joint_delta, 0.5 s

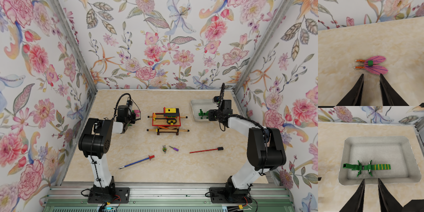R joints 2 98 58 -5 0 -1, 451 -293 93, 70 2 -71, 4 -100 1, 25. L joints -7 111 51 24 1 3, 481 244 46, 81 -12 -58, -17 -98 -4, 33. Camera -137 60 876, 64 -1 -77, 0 -100 1

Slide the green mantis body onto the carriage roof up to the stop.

R499505491518487496499 L500500500500500500499
